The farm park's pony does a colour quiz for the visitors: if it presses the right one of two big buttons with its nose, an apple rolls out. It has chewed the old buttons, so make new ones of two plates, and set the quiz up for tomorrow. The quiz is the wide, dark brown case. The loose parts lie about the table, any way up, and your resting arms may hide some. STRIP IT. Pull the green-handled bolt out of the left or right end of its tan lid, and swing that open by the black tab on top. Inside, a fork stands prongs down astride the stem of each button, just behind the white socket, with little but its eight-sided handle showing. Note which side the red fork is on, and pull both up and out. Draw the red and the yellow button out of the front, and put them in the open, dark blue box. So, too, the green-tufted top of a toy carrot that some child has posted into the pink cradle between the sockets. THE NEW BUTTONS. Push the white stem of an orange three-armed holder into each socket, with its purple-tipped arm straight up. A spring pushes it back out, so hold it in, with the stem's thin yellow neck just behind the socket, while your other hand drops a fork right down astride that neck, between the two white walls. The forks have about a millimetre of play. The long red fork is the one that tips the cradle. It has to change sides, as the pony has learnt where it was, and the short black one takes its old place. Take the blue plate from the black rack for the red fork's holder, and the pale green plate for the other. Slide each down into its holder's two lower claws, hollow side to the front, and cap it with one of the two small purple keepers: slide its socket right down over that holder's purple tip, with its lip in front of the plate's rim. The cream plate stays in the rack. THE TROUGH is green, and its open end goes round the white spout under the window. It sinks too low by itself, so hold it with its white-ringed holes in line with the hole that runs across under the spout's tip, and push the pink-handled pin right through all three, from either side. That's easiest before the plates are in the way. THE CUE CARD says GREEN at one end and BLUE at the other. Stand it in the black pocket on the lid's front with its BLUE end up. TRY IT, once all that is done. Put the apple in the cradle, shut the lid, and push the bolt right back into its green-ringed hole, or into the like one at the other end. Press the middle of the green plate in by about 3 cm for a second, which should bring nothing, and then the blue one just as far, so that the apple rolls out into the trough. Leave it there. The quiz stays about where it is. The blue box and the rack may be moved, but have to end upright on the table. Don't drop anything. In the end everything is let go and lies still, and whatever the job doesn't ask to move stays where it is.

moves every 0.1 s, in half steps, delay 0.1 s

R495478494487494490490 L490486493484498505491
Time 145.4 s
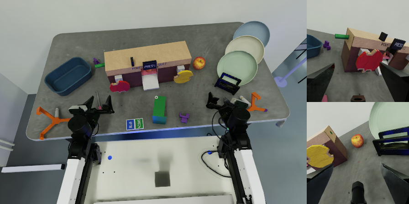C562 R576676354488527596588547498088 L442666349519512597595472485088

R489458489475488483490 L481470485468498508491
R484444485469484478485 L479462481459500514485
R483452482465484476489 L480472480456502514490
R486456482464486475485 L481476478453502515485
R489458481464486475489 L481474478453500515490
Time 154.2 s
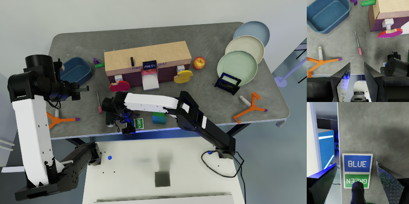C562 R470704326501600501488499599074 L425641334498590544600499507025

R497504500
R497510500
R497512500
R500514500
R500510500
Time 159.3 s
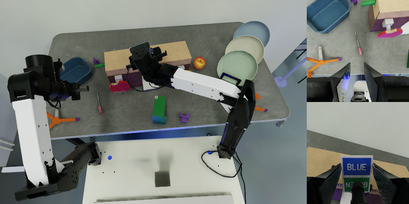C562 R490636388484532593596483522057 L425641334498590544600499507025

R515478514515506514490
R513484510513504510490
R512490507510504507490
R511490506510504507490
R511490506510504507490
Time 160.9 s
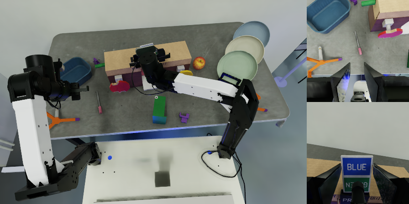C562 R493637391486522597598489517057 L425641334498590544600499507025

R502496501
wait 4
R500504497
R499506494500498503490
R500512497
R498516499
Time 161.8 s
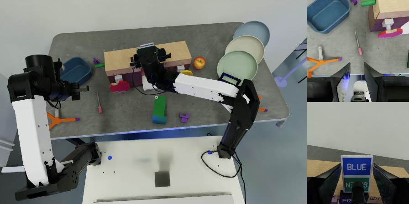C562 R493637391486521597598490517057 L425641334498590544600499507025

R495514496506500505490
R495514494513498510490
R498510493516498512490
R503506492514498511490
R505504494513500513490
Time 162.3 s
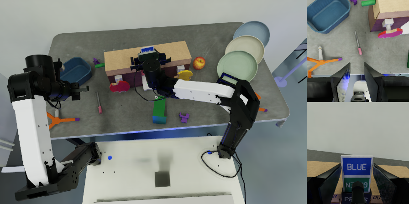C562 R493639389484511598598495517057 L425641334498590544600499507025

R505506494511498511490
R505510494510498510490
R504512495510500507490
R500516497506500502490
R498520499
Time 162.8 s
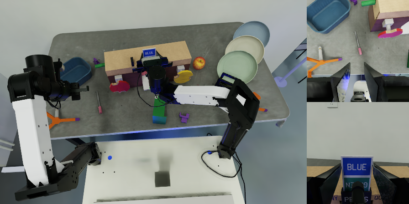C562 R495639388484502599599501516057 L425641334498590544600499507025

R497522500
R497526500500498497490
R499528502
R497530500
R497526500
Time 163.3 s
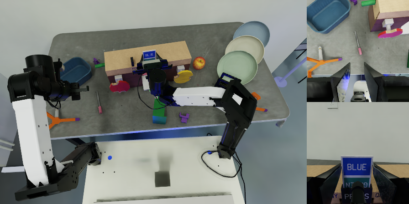C562 R495643388483501599599501517057 L425641334498590544600499507025

R497524500
R497524500501500498490
R497526500
R499528502
R496530502
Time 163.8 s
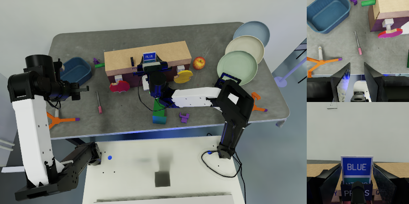C562 R495644387484498599599503516057 L425641334498590544600499507025

R496528502496496495490
R496526502495496494490
R496520502496498495490
R497514500
R497514500
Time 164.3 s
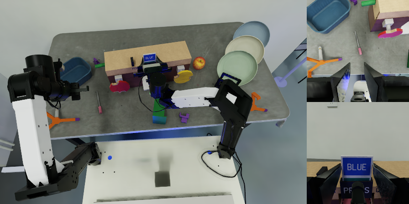C562 R495647388484499599599502516057 L425641334498590544600499507025

R497510500
R497510500
R497508500
R497506500
R500506500
R500506500
R498504499
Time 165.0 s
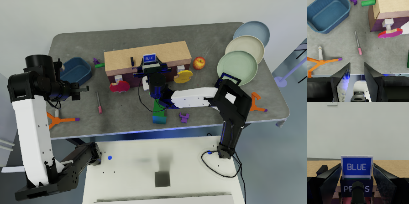C562 R495648388483500599599501517057 L425641334498590544600499507025

R500498500
hold
R500498500500498500514 L502504524500516503500
R500498500500498500514 L502510547501530506500
R501498488500500500512 L503512562501540508507
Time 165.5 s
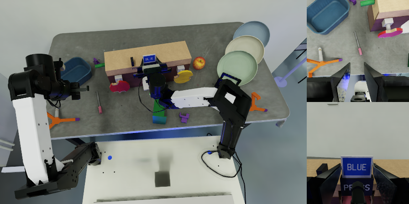C562 R494649388482501598598500518068 L425642337500590544600500499025

R507494475 L504512564503544510507
R510492464 L505512562504544508509
R512488461 L505512562504544508505
R513488467 L504512564504544508507
R511488473 L504512564504546508505
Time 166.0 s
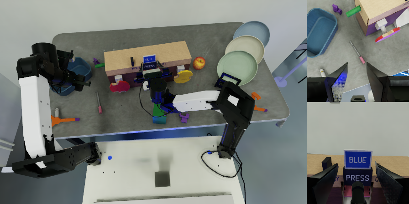C562 R495650381482502598598500518069 L425646351509590542594506467037

R509490482 L505512562505546506507
R508490486 L507514560505546506505
R508490493 L507516560505544506507
R506490495 L507516560505544506505
R507490498 L508516559505544506505
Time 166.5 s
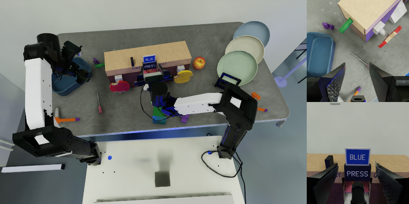C562 R496650378482502598598500518069 L425650365517590539578512438047

R507490498 L508518559505546506500
R506490499 L509520557505546506500
R506490499 L509520557505546506500
R504492498 L510520556505546506500
R501496498 L510522553505544506500
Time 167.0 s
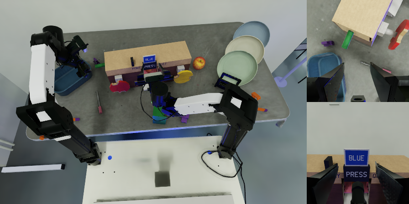C562 R497649378483501599599500517069 L425655378524590536552519417049

L511516531503530502500
L511514526502526501500
L512514527503528500500
L512520527500528500500
L511514516498520499500
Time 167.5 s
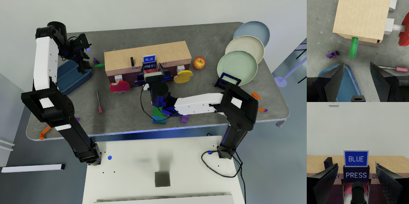C562 R497648378484500599599501516069 L425658386527591532532523408049

L511510511500516500500
L510512510501516498500
L510514513500516497500
L509514514498516499500
L509512512498516499500
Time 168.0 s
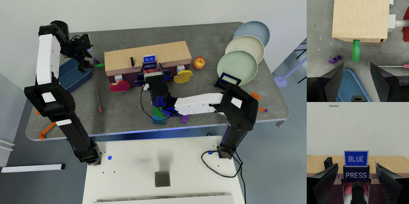C562 R497648378484500599599501516069 L426660390529591531522525406049

L511512509498516499500
L511510506500510497500
L510508500498506496500
L508506499498504496500
L508506499496502495500
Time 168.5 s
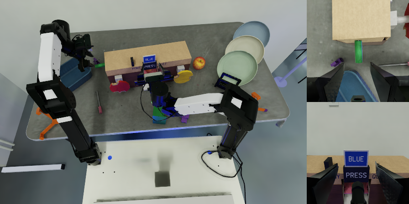C562 R497648378484500599599501516069 L426661391529591530516526405049

L508506499496502495500
L510506497496502495500
L507504498
L504502498
hold
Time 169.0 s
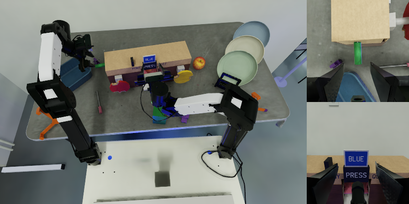C562 R497648378484500599599501516069 L427661391532591528516525404049

hold
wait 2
L505518506500500500495
L510532510500500500495
L510534513500500500490
L504518511502500501490
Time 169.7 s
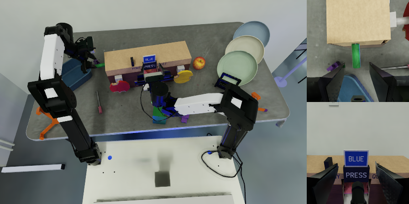C562 R497648378484500599599501516069 L429666392533591527514524404043

L503514510502498501490
L504516508502498501494
L504516508
L501514508
L501514508
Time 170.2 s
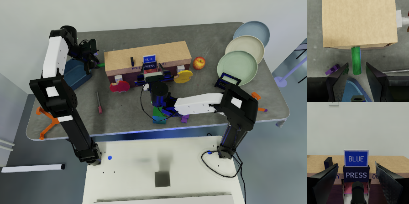C562 R497648378484500599599501516069 L430670393533590528513524404033

L500514507
L500516507
L499510504
L498506503
L496502502499498502495
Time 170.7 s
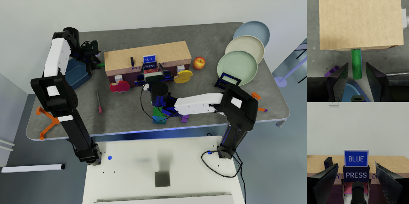C562 R497648378484500599599501516069 L431672394533590528513525404033

L494502501499496502495
L494502501499496502490
L494500501500498503490
L496500502500498503490
L496500502502498501490
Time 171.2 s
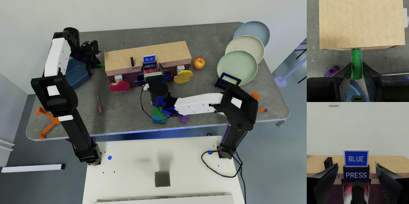C562 R497648378484500599599501516069 L431672394532591527514524404019

L497500500500498500491
L497498500500500500495
L499498502500500500495
L497500500500500500495
L500500500500500500505
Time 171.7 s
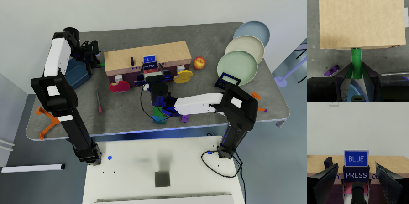C562 R497648378484500599599501516069 L430672394532591527515524404019

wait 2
L494500501
L488498499
L484498498
L484498498
L488498499
L491498498
L491498498
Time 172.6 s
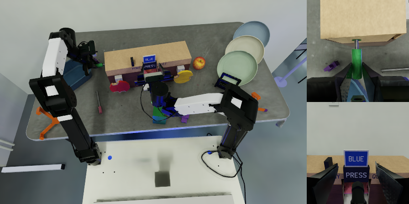C562 R497648378484500599599501516069 L426672394531591527516524404019

L490498497
L490500497
L492500497
L492500497
L492498497
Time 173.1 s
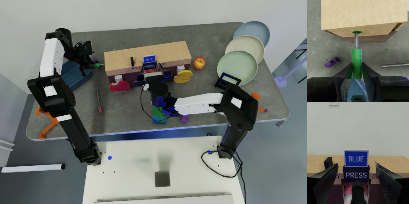C562 R497648378484500599599501516069 L423672393531591528516524404019

L491500496
L492500494
L494500495
hold
L504500498
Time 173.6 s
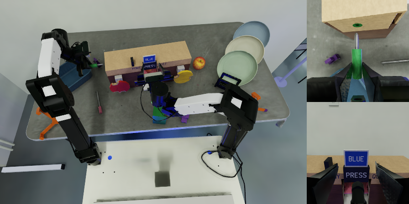C562 R497648378484500599599501516069 L419672393531591528516524404019

L507500498
L507500498
L507500498
L507500498
L504500498
hold
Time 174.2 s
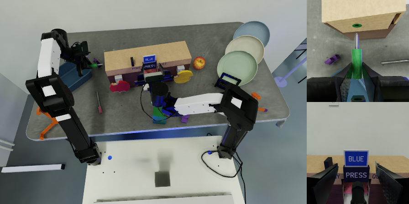C562 R497648378484500599599501516069 L420672393532591528515524404019

hold
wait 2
L483512479497502500490
L464524458493502500490
L464520458494502501490
L474520452494504501490
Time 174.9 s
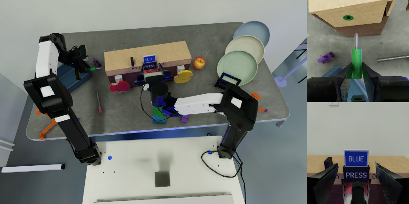C562 R497648378484500599599501516069 L415676387533591524516520403019

L484526445493506500490
L481532435490506500490
L480534434490506500490
L483534434490506500490
L481536433490506503490
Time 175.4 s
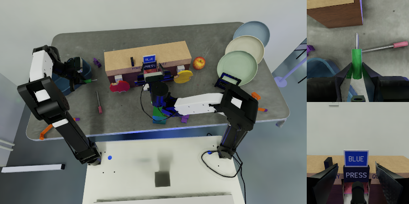C562 R497648378484500599599501516069 L411684372536592515512512401019

L481538433490506503490
L480538434490506503490
L480540434490506503490
L486524459495504504490
L486526462494504505490
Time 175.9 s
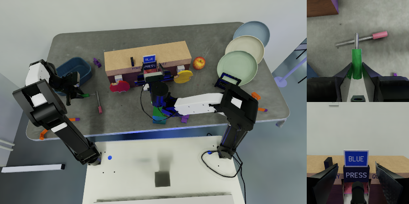C562 R497648378484500599599501516069 L408692357537593507509504401019

L489530459492504504490
L486536452490504503490
L488530460493504502490
L491516476495504504490
L494516488
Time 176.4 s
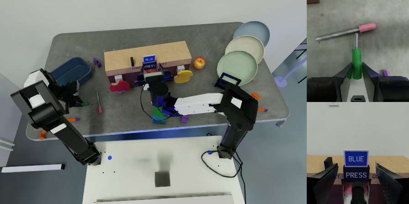C562 R497648378484500599599501516069 L406699350537593502508500400019

L498520493
L498524493
L498522493
L496518495
L496518495
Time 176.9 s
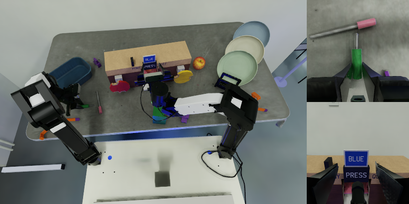C562 R497648378484500599599501516069 L406703349537593502507500400019

L498518493
L498516493
L498510493
L496506495
L496506495499502502517
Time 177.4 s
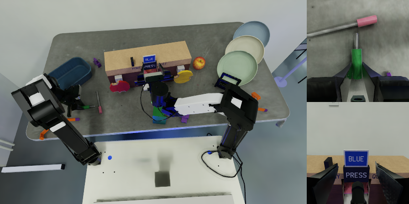C562 R497648378484500599599501516069 L406705349537593502507500400019

L496506495499502502517
L496504495498502503512
L499500494
L499500494
L501500496
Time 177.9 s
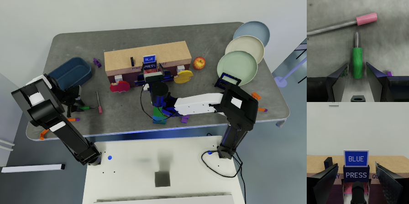C562 R497648378484500599599501516069 L406706349536593502506499400034

hold
hold
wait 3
R521500506490498497493 L492472501500496500500
R541500512479498494493 L483442502502494501500
R547500514475498496495 L478434503502494501500
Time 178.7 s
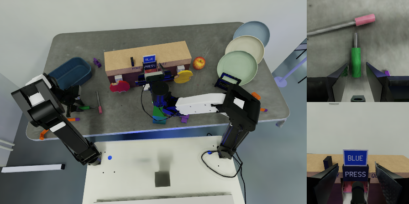C562 R500647379483506598599500517064 L404701349535594502507500400034

R552506515469498494492 L503460512508482503500
R557510514463496492492 L526484525511468506500
R569506512459498491488 L538486542517460508500
R568508509459498491491 L538484552521458506500
R569510505459498491491 L541476552522456504500
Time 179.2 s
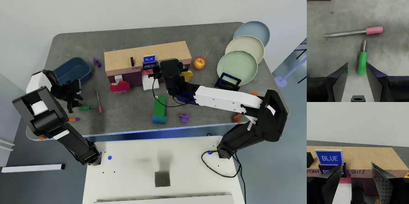C562 R514647383484533593598499518050 L409695354527595516526508404034

R569508502459498491495 L542472550522456504500
R563504500462500494500 L544462548523454503500
R556504500466500494500 L542458544522454504500
R547504498471500495500 L540450540523454500500
R542500497475498496500 L539446538524454498500
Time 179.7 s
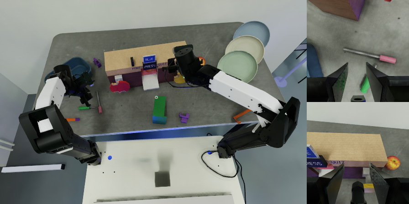C562 R529648384486558580598498518045 L421687362516592537554523419034

R535498497480500497500 L538440532524454495500
R530500497482500497500 L540436530525456494500
R522502497487498497500 L538432526527458491500
R518500499488498499500 L537428524530458487500
R513498500493498500500 L536428522532460484500
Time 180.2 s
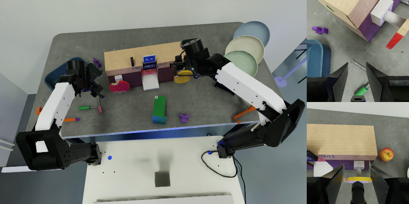C562 R535648384487568572598499518045 L432674367505584555576533443034

R508496499496500499500 L537428521532462484500
R504498498 L540430523535464481500
R503496500 L542432524536464480500
R502496501 L548438529537466478500
R502496501 L554446531537466478500
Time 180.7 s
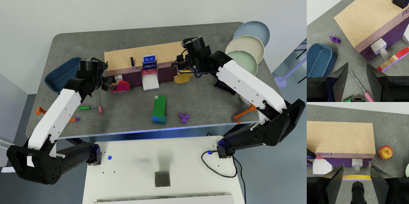C562 R536649384488570570598499518045 L443661371499570572590533470034

R502496501 L563456530538470476500
R502496501 L565466530539472475500
R500496500 L543474523530478480500
L544474521530480480500
L557474518534478478500
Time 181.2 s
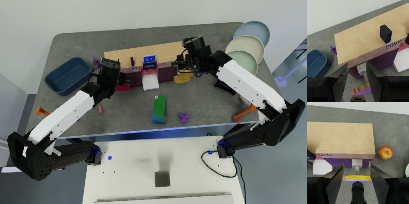C562 R536648384488570571598499518045 L457657375494554584596525491034

L548478516527484481500
L540478513527482481500
L540478510527482481500
L544482508527484481500
L527480508522486484500
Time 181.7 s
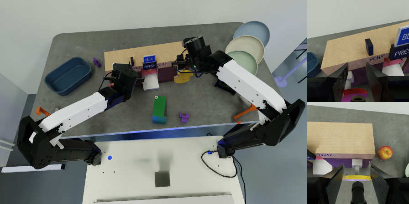C562 R536648384488570571598499518045 L470656377490540591599515504034

L520482507519488485500
L518484506518488486500
L518486506517490488500
L515486507514490488500
L514486505513490490500
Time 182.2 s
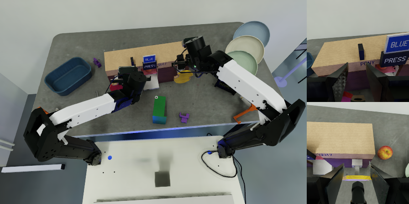C562 R536648384488570571598499518045 L474655378487532594599509510034

L514486505513492490500
L514482505514492488500
L511482506513492490500
L505484504510494493500
L500484503508494493500
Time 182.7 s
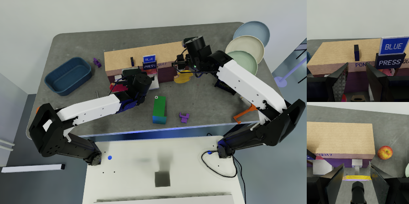C562 R536648384488570571598499518045 L477655378485528595599505514034

L499486504506496495500
L499488504506496495500
L499488504506496495500
L498488503504496495500
L499492502
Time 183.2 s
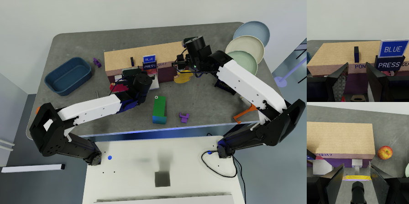C562 R536648384488570571598499518045 L477653378484526595599503515034

L499496502
hold
hold
L497502520501500498500
L493504535504500498500
L495506539
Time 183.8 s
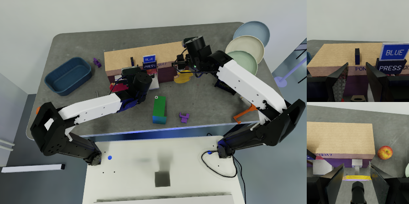C562 R536648384488570571598499518045 L476654382483525595598501518034

L502502524
L504504518
L503502520
L500504520
L502504517
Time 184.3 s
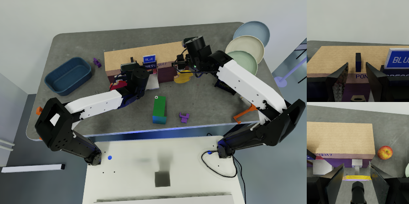C562 R536648384488570571598499518045 L475655387483524596598501517034

L503504515
L502504517
L502502517
L503502512
L505500506
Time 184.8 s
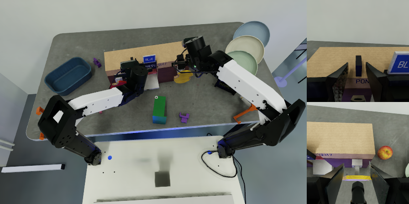C562 R536648384488570571598499518045 L474655390483524596598500517034

L505500504
L504500501500502500495
L504502501500502500495
L504502501500502500492
L504502501499502502492
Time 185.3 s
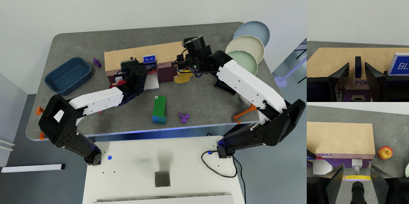C562 R536648384488570571598499518045 L475655390483524596599500517028

L503502500499502502492
L503500500500502500492
L500500500500502500492
L500500500500500500492
L498500499500500500493
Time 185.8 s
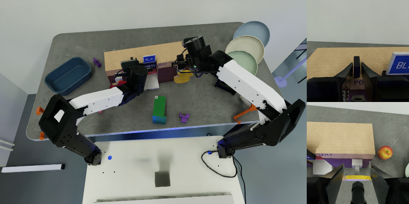C562 R536648384488570571598499518045 L475655390485524596599501516013

L498500499500500500495
L500500500500500500495
L500500500500500500495
L500500500500500500495
L500500500500500500506
